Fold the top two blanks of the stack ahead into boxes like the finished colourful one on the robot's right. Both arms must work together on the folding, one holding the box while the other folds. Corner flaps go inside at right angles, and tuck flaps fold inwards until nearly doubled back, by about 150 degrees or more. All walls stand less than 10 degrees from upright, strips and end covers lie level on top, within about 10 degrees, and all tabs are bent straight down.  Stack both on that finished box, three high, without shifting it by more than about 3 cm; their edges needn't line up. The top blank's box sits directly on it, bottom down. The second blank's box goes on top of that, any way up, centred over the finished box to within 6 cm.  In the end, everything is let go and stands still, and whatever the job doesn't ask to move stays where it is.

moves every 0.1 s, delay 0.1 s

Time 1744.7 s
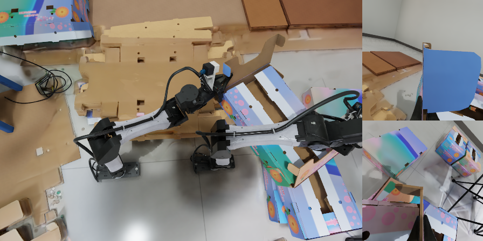C569 R640659293581556515547452426003 L553656352580483558552470420003

R518487473500504495498 L540526489497509505497
R521486470500505495498 L544526488497510505497
R517485475500504494498 L539525489498509505497
R518488474499504495498 L541528489498509506497
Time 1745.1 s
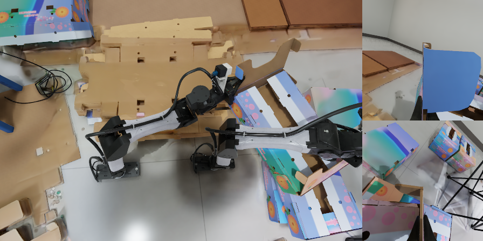C569 R647660284582556511542453423003 L563655348583482553546469417003

R520487471499505495498 L545527487498510506497
R517486475499504495498 L539527489498509506497
R518488474499504495498 L541530488498509506497
R521487472499505495498 L545529486498509505497
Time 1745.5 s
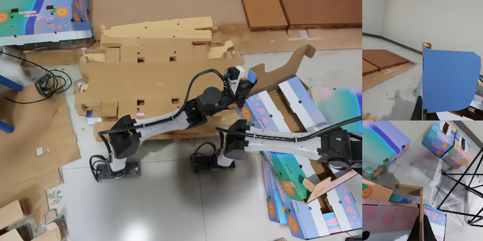C569 R653660276583556506538453420003 L573656345586482548541469414003

R517485476499504494498 L539529488498508505497
R519489475500504495498 L541532486498508506497
R521489472500504496498 L544530484498509506497
R518486476499503495498 L539530486498508506497
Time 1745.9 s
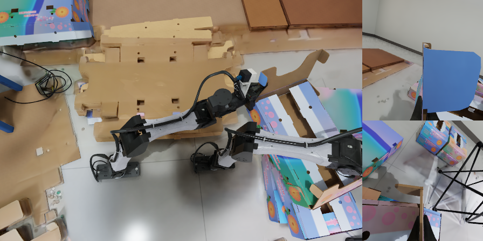C569 R659661269583555502533453418003 L583656342588481543537469412003

R519489476499502496498 L537533483498507506497
R519489477500501496498 L534532481498506506497
R520488476499501495498 L534532479498505506497
R513490482499500496498 L527532484498504507497
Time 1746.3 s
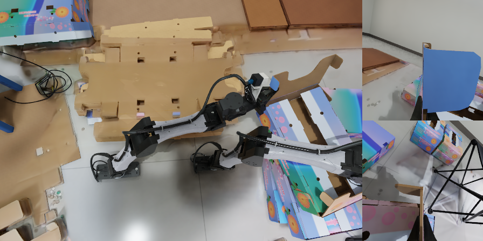C569 R666661262584555499531452417003 L591656337589481541534468412003

R510490485500500496498 L524533487498504507497
R509487486500500495498 L523531487498504506497
R509487486500500495498 L523532486499504506497
R509489487500500496498 L522535487499505507497
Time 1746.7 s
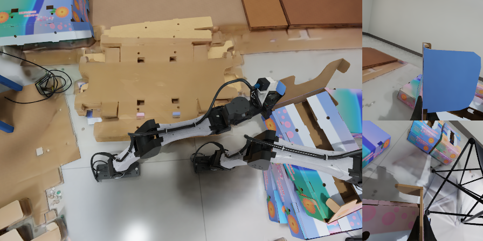C569 R670661257584554499530452417003 L595656334589480541533467412003

R507490489500500497498 L521536489499505508497
R506490489500500497498 L520535490499504508497
R506490489500500496498 L520534489499504507497
R506490488500500496498 L521534488499504507497
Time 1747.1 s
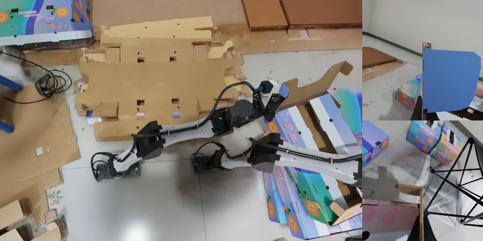C569 R672661255584555499530453417003 L597656332589480541533467412003

R506490489500500496498 L520535489499504507497
R504490492499500496498 L518535490499505508497
R502490494500500496498 L516534493499505508497
R500489495500500496498 L515533494499505507497
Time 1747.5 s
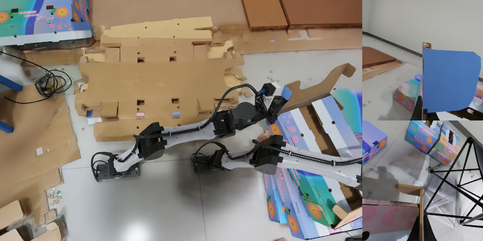C569 R674662253584555499530453417003 L599656330589480541533467412003

R500489495500500496498 L515534495499504507497
R500489495500500496498 L515535495499504508497
R500489495500500496498 L514533495499504507497
R501488498500499496498 L511529496500503506497
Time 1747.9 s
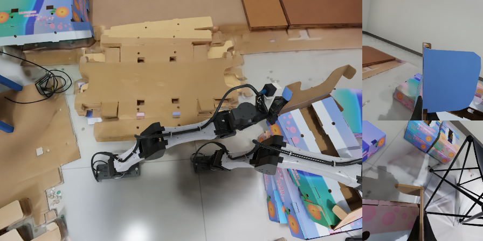C569 R674662252583555498529452417003 L600658329590481540532467411003

R501486502500498496498 L507522498500502505497
R500488504501498496498 L504514499500501504497
R499493504502498497498 L502509499500501503497
R499497503 L501507499
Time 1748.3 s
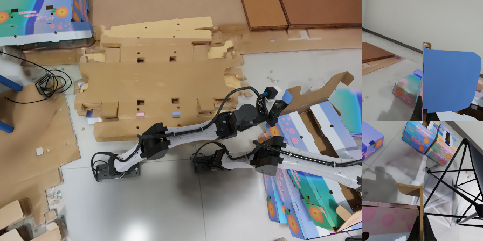C569 R674660251585553498529450418003 L602663329591484538532467411003

R499498503 L501506500
R499499503 L501506499
R499499502 L501506499
R498499502 L501505499
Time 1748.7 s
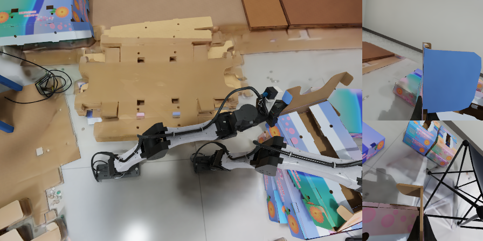C569 R674660252585552499529451418003 L602664329591485538532467411003

R498497502 L500503499
R498496501
R498494501
R498494501 L500497499
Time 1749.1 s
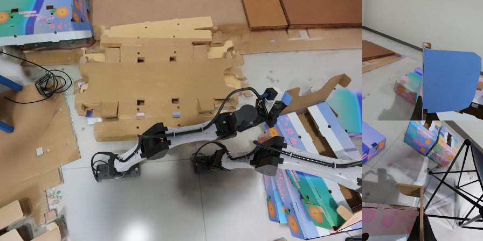C569 R674661252585553500530452417003 L603665329591486538532468411003

R498495500 L500497500
R498495500 L500497500
R498497500 L499497500
R499498499 L499497500
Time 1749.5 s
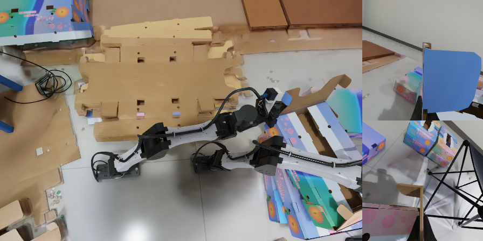C569 R674660252585552500529452417003 L603665329592486538532468411003

L499497500
L499497501
L499497501
R501502498501501501498 L499500500
R502503497503501501498 L499502500500499499497
R502504496505500501498 L499504500
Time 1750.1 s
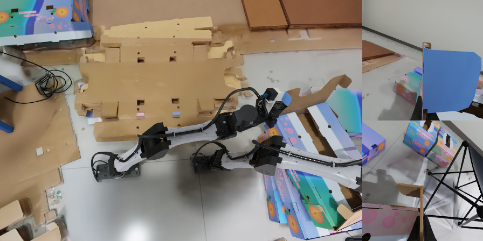C569 R673659252586552500529452417003 L603665329592486537532468411003

R503506495507500501498 L499506500501499498497
R505510494507500502498 L499508500
R506513494507499503498 L499509500
R508517494507499503498 L499508501
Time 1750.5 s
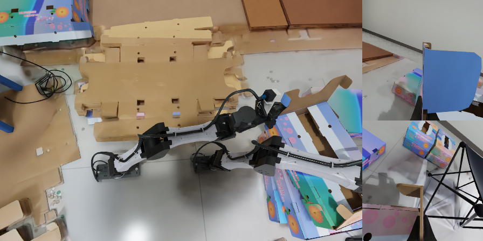C569 R672656251587550501527455415003 L603667328592484536530468410003

R509519493508499504498 L499508501500497500497
R510520494507498504498 L499508501501497499497
R510520494507498504498 L499508502501497499497
R510520494506499504498 L499507501
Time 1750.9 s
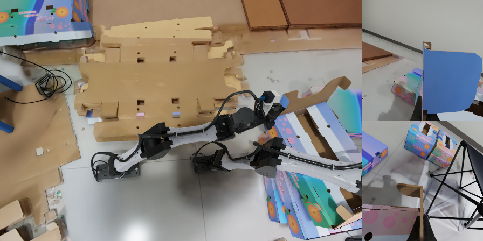C569 R672656251587550504528459413003 L603668328592483536530468410003

R509520493505499504498 L500507501
R509521493504499504498 L500507501
R509520493504499504498 L500507500
R509520494503499504498 L500507501
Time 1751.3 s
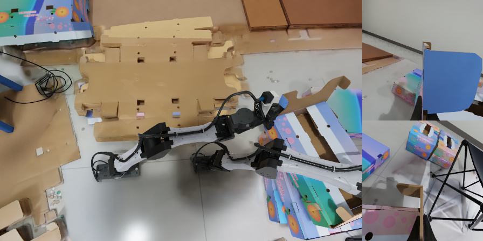C569 R673657250587550506528463412003 L602669328591482536530468410003

R509520494503499504498 L500506501
R509519495502499504498 L500506501
R509519495502499504498 L500506501
R508517495502500503498 L500504500
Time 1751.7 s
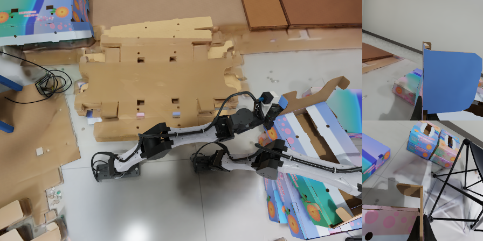C569 R673658250586550508529465411003 L602670328591482537530468410003

R505511495
R501505496
R501504496 L499497501
R501504497 L499498501
R501504497 L499498501
R501505497 L499498501
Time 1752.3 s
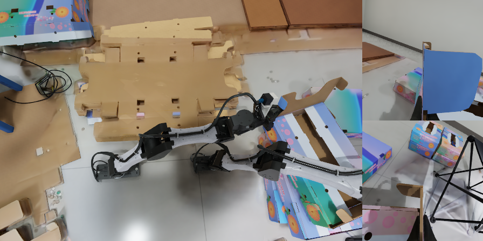C569 R675661250585551510530466411003 L603671328591483538531469410003

R501505497 L500498501
R500504497
R499502497 L500498501
R499502498 L499498501
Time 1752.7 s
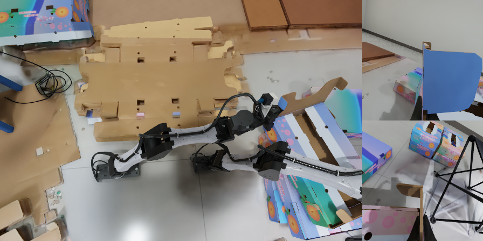C569 R675661250585551510530467411003 L603671328591483538532469410003

R499501498 L499498501
R499501498 L499498501
L499497501
L499497501
L500498500
L500498500
R499501499 L500499500
R499503499 L500500500
R499504499 L500502500
R498501500 L499503500
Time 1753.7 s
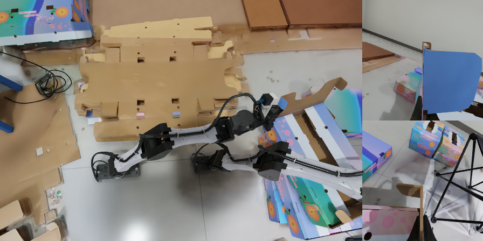C569 R675663249585552510531468410003 L603672328591483538532469410003

R497496501 L499502500
R496494501 L499501500
R496492502
R496493502 L499500499
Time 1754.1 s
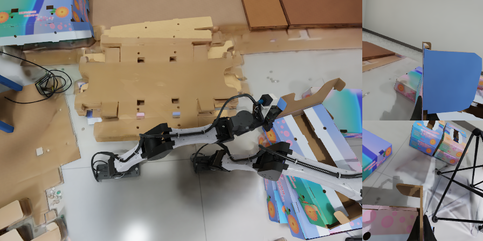C569 R676666249584553510531468410003 L603673328591484538532469411003

R496493503 L499500499
R496493503 L500501500
R496493502
R496493503
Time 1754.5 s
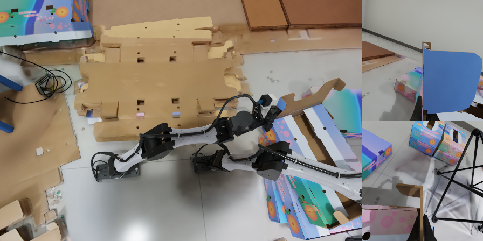C569 R676666249584553510531468410003 L603673328591483538532469411003

R496493503
R496492503
R497493502
R497494502
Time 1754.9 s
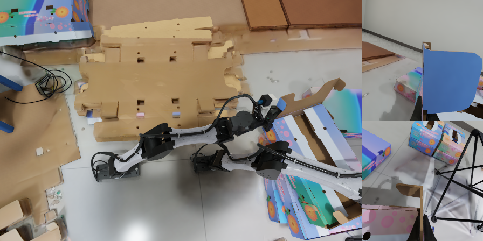C569 R675666249585553509530467410003 L603673328591483538532469410003

R498495502
R499497502
R500499502
R500499502 L500502500
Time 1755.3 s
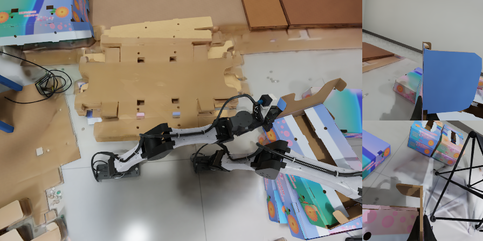C569 R675664249585552508529466411003 L603673328591482538531469410003

R500499502
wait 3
L500502500
R500500501 L500503501
R500500502499499500498 L500503501
L500503500
L500503500499500500497
R499500501 L500503500
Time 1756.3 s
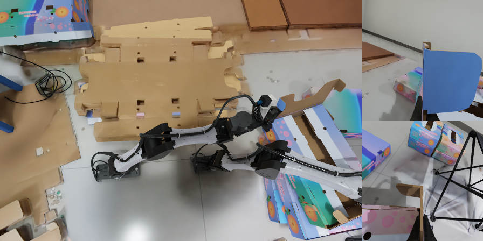C569 R675665249585552508530466411003 L603674328591482538531469410003

L500502501
L500502501
hold
hold
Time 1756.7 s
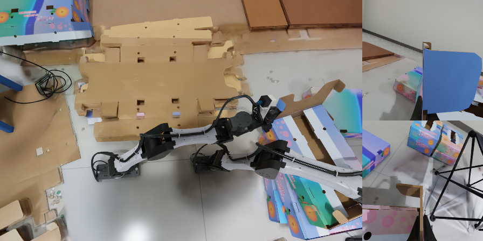C569 R674664249585552508529466411003 L603674328591483537531469410003

hold
hold
hold
hold
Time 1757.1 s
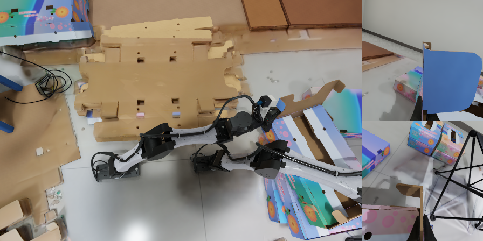C569 R674665249585553508529466411003 L603674328591483537531469410003

R501500501
R501501500
L500500500
R500501500 L500501499
R500501500
hold
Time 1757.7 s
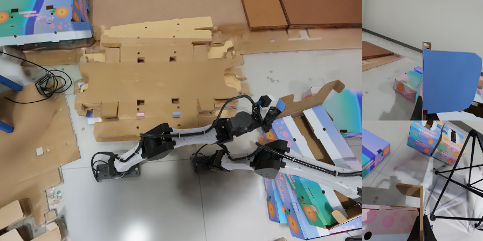C569 R674665249585553508529466411003 L603675328591483537531468410003

hold
R501501499
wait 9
R501502500
R501502500
R500502500
R500502500
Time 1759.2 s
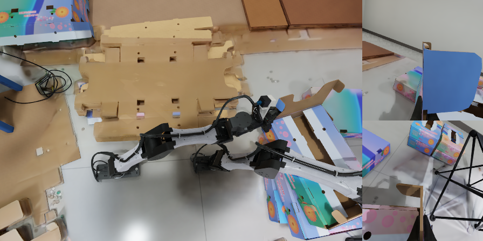C569 R674665249585552508530465411003 L603675328591483538531468410003

hold
L500500500
hold
hold
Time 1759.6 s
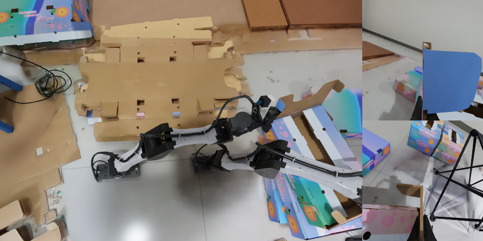C569 R675666249585553508530465411003 L602675328591483538531468410003

hold
hold
hold
hold
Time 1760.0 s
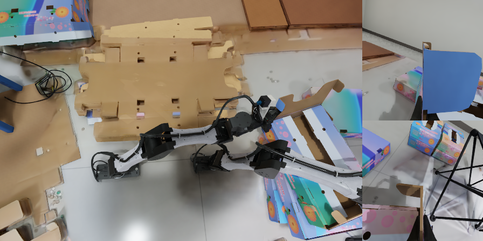C569 R675666249585552508530465411003 L602675328591483538531468410003

L500501500
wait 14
R500500500501500500509 L500501500500500500508
hold
hold
hold
hold
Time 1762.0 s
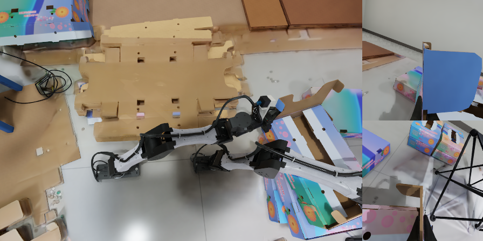C569 R675666249585552508529466411003 L602675328591483538531468410003

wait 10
R500500501500500500514 L500500500500500500509
R500499500
R500500500499500500496
R500499500499499500490
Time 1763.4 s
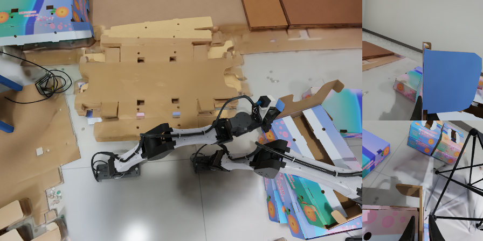C569 R675666249585552508529467410012 L602675328591483538531468410003

hold
hold
hold
hold
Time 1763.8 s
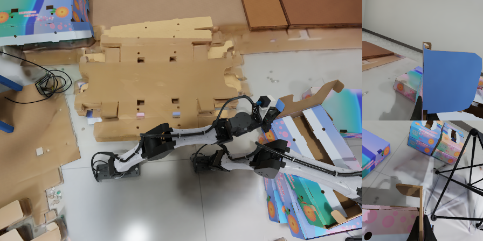C569 R674666249585553508529466410003 L602675328591483538531468410003

hold
hold
R502502500
R502502500
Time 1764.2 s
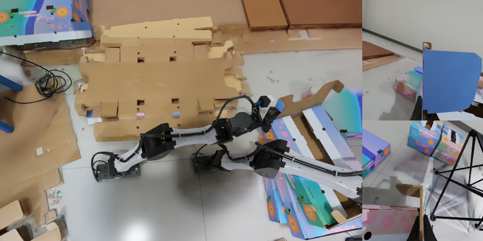C569 R674665249585552508529466411003 L602675328591482538531468410003

R501503500
R501503499 L500500500500500500514
R501504499
R502504500 L500500500500500500496
R502504500 L500500500500500500490
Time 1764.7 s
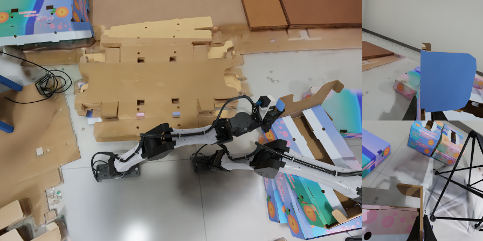C569 R674665249585552508529466411003 L602675328591482538531468410012

R501504499
R501504499
R501503499
R501504500
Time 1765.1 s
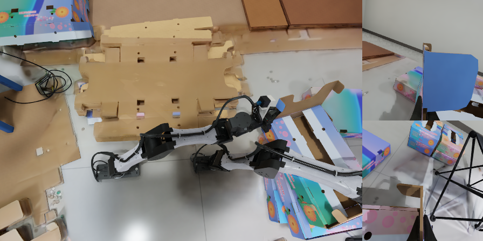C569 R674665249585552508530466411003 L602675328591482538531468410003

R501503500
R501503499
R501503499
R501503499
R501503500
R501503500
R501503500
R501502499
R500502499
hold
R500500500500500500505
R500500500500500500505
hold
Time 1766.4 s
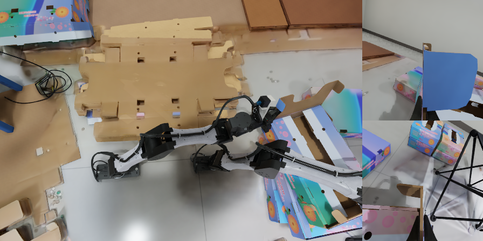C569 R675665249585552508530466411004 L602675328591482538531468410003

hold
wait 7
L500500500500500500505
L500500499500500500505
hold
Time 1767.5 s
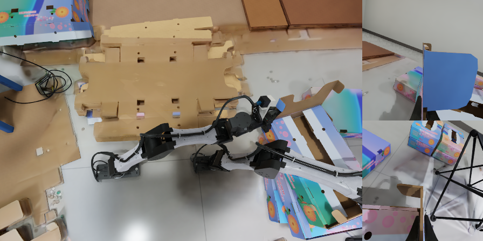C569 R675665249585552508530466411005 L602675328591482538531468410005

hold
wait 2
R500500500500500500505
R500500500500500500505
hold
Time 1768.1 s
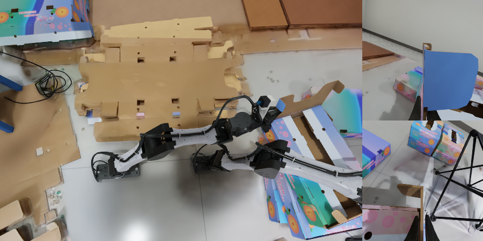C569 R675665249585552508530466411008 L602675328591482538531468410006

hold
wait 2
L500499500500500500506
L500499500500500500506
hold
